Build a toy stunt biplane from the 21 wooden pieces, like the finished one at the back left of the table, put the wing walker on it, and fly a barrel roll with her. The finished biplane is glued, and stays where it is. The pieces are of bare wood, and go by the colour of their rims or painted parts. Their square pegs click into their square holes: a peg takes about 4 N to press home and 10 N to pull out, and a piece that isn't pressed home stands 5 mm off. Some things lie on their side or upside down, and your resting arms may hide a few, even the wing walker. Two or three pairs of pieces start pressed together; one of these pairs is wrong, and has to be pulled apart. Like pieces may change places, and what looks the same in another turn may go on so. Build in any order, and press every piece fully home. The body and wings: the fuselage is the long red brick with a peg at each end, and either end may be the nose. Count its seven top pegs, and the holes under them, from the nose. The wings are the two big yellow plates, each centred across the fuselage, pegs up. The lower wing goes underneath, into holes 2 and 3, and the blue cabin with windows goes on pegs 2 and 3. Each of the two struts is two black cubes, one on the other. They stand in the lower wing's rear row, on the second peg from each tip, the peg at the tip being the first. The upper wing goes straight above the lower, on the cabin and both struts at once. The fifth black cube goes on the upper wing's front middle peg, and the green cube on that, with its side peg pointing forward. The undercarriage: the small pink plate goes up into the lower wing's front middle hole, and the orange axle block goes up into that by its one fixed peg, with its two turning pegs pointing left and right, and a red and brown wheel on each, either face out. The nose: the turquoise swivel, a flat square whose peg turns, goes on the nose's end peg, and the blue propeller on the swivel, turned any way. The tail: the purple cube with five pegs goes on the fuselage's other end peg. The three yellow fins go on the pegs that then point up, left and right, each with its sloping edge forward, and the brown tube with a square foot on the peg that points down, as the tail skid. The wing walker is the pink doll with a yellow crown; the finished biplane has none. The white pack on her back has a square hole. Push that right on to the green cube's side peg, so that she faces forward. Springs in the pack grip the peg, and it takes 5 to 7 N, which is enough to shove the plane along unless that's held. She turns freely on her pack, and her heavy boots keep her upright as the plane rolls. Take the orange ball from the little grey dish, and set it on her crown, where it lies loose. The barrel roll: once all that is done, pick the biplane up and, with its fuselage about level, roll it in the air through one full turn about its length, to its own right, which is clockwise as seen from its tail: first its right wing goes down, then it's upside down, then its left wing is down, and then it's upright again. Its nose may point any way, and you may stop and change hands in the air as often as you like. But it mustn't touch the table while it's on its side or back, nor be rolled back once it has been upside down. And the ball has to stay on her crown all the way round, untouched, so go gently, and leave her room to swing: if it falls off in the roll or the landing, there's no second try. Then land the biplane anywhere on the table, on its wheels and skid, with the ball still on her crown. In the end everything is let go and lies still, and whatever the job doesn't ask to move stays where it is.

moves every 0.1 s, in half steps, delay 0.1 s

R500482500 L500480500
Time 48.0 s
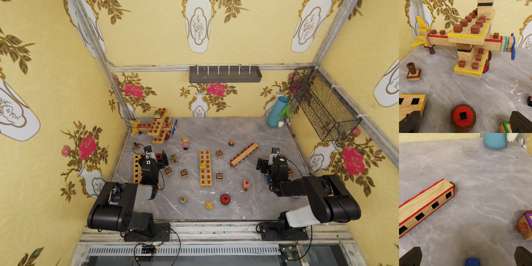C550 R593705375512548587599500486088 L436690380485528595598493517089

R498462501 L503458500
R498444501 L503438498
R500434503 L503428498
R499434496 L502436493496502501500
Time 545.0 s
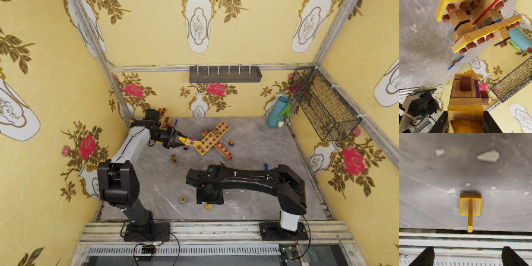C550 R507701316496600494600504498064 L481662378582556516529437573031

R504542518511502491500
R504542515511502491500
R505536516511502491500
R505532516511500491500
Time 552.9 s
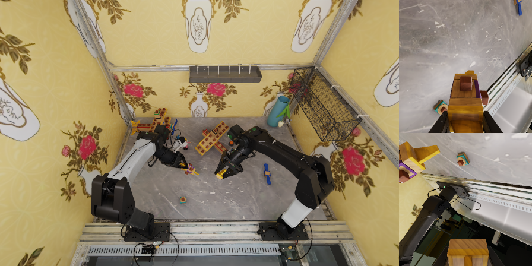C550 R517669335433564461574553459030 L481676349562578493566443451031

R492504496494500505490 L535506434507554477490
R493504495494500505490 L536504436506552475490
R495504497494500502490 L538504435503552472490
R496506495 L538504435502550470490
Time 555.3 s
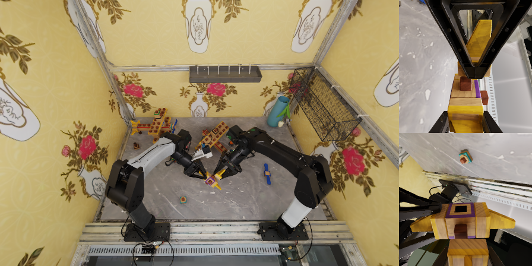C550 R516670335432561460573553457030 L504672336574555460496445417031

L504498486490502497490
L503498490493500498490
L501498494
L499500496
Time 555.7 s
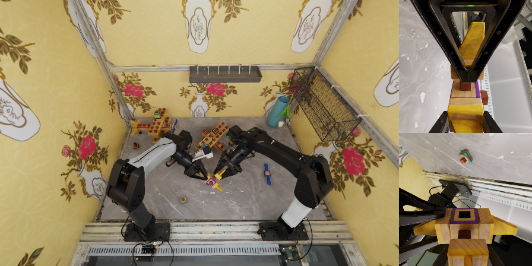C550 R516670335432561460573553457030 L505672334574553458495443418031

L499502496
L498502497
L498504497
L498504497
L498504497
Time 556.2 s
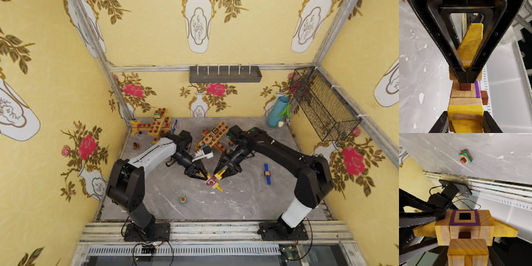C550 R516670335432561460573553457030 L505672334574552458495442419031

hold
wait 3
R497502500
R492506499499498498490
R492506499
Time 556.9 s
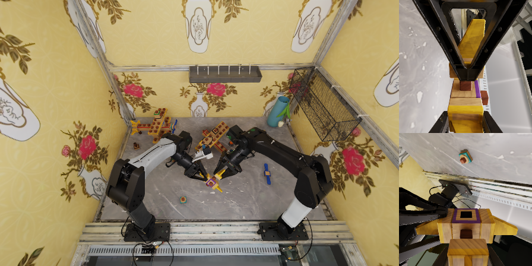C550 R516670334432561459573553457030 L505672334574552457495441420031

R492506499
R494500502
R497496502
R497496502
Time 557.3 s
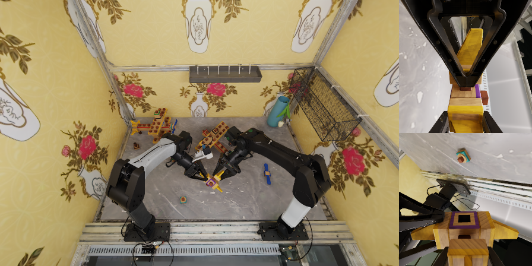C550 R515671334433561458574552458030 L505672334574552457495441419031

R497498502
R497498502
R497498502
hold
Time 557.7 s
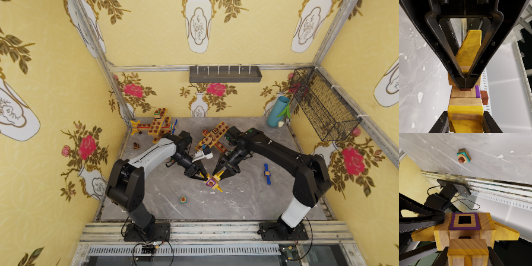C550 R515671334433561458574552457030 L505672334574552458495441419031

hold
R499500498
hold
R498500497
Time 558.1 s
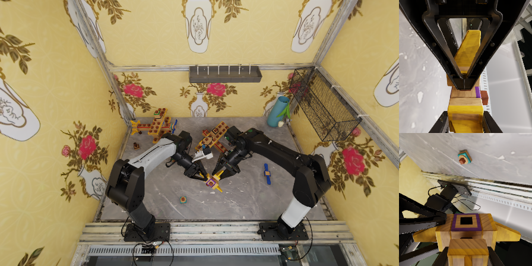C550 R515671334433561459574552457030 L505672334574552458495441419031

R498500497
R496500495
R496502495
R496500495 L501496502
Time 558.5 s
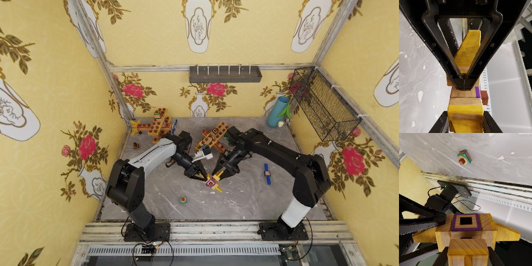C550 R514672334433562459574552457030 L505673333573553458496441419031

R498500497 L504496502
R499498496 L504494502
R499498496 L504494502
R499498496 L504494502
R499498496 L504494502
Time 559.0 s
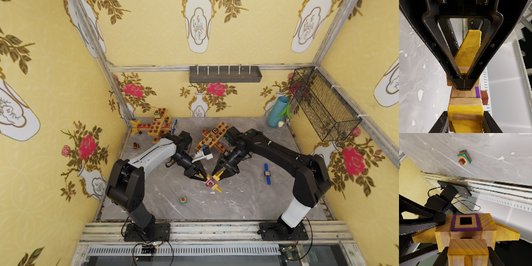C550 R514672334433561459574552457030 L505673333573553458496441419031

R499498496 L504494502
R499498496 L504494502
L504494502
L502494503
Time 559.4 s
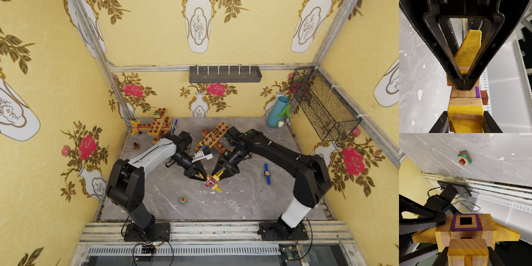C550 R514672334433562459574553458030 L504673333573553457496441420031

L502494503
L504496502
L502496503
R504494502500502500490 L502496503
R509488505 L503496500
R508490504 L501496502
R507492505
R504494505
R504496505 L496504498
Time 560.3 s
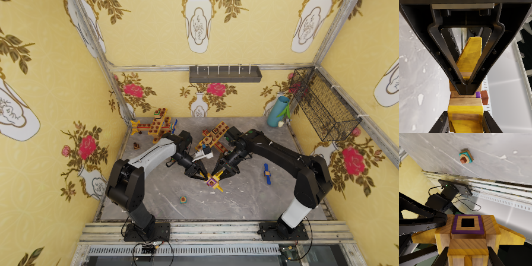C550 R514671334432561459573553458030 L506672334575551458494442419031

R502498503 L496504498
R502498503 L496504498
R502500503 L496504498
R502500503 L497504500
R502500503 L497504500
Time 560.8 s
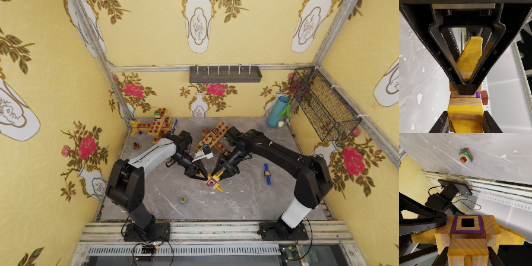C550 R514671334432561459573553458030 L505672334574551457494441419031

R502502503 L498504501
R501502502 L498504501
R501504502 L498504501
R498504501 L498504501
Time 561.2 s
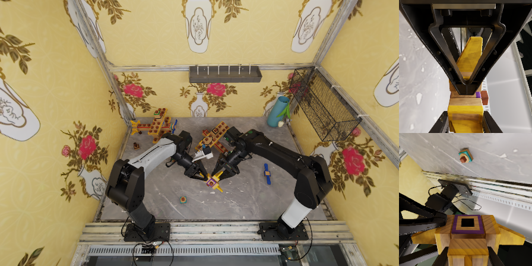C550 R514671333432561459573553457030 L505672333574551457495441420031

R498506501 L498504501
R498504501 L498504501
hold
hold
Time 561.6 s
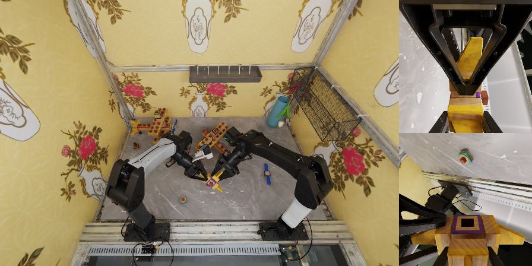C550 R514671333432562460573553457030 L505672333574552457495441419031

hold
R495514491499498496490 L513478510506500488490
R490524480497498492490 L525456519510500474490
R489528476495496491490 L531438524514502463490
R491530476493496491490 L538422526517502454490
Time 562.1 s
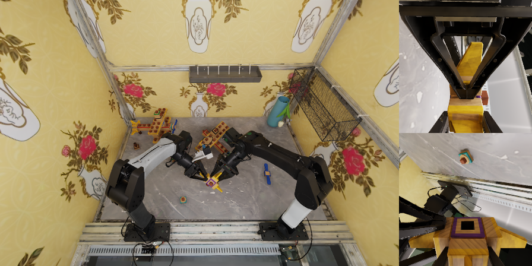C550 R513672333432562460573553458030 L505672333574553457495441419031

R494526479493494491490 L540424525514502453490
R494526479493494491490 L539428523512502454490
R494520487494496492490 L531444516510502464490
R497514492496498495490 L521462511506500475490
R498510497499498496490 L515476506502500483490
R498506501500500497490 L510488503500500490490
R498504501 L508492501499500493490
R500502503 L503498498496500498490
R501500504500500497490 L498504494494500502490
R501498507503502498490 L495510494494500505490
R500496510 L492514493493500508490
R501494512 L488518491493500511490
R501492512 L486522488491500515490
R503492513504502499490 L484526487490500516490
R503494513 L484524487491500515490
R503496513 L486522488491500515490
R501496512 L486522488491500515490
R503496513 L486522488491500515490
R503496510 L486522488491500515490
R503496510 L486522488491500515490
R503496510 L486522488491500515490
R503496510 L486522488493500513490
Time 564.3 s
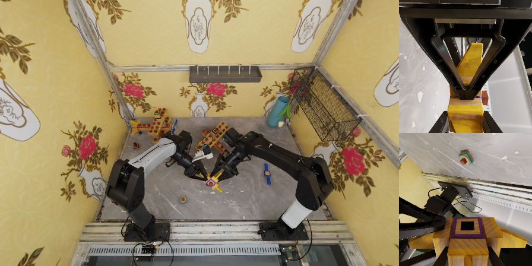C550 R513672333432562461573553458030 L505672333573553457495442419031

R503494510 L486520488493500513490
R502494509 L487518490493500511490
R502494509 L489516489493500511490
R502494509 L489516489493500511490
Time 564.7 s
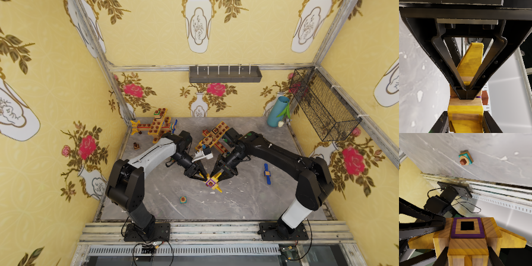C550 R512672333433563461574553458030 L505672333573553457495441419031

R502494509 L490516490493500511490
R502494509 L488516491493500511490
R501496507 L488516491495500509490
R501496507 L488516491495500509490
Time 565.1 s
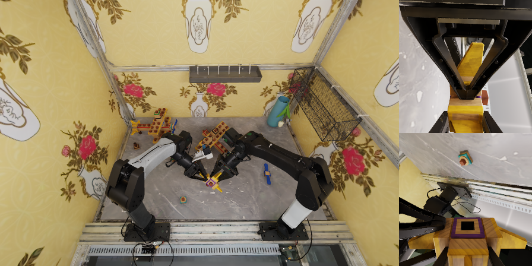C550 R513672333433563461574552458030 L505672333573553457495441419031

R501496507 L490516490495500509490
R501496507 L490518490493500511490
R501496507 L490518490495500509490
R501496507 L488518491495500509490
R502496506 L488518491496500511490
R502498506 L487518490494500512490
R501498504 L487518490494500512490
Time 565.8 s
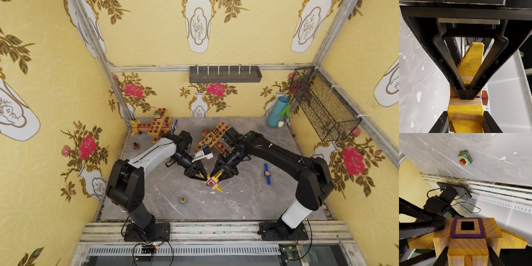C550 R513672333433564461574552458030 L505672333574552457495441419031

R501498504 L488518491494500512490
R501498504 L487518490494500512490
R501498504 L487518490494500512490
R501498504 L487518493494500512490
R501498504 L488518491494500512490
R501498504 L487518490494500512490
R501498504 L493508495497500505517
R501498504 L498498501500500500517
R501498504 L498500501500500500516
R496504488 L513484510504500486500
R491506479496494501490 L507468525508500481500
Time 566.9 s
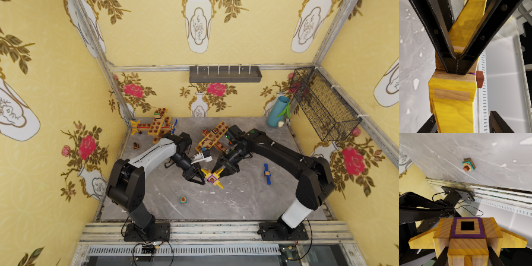C550 R514671336432564465572554456030 L502675331568558455501438422047

R492506481496496501490 L497454535508498478500
R495506484 L486432547510496471517
R497506490 L483412552517496466517
R498502494 L490394549525492457509
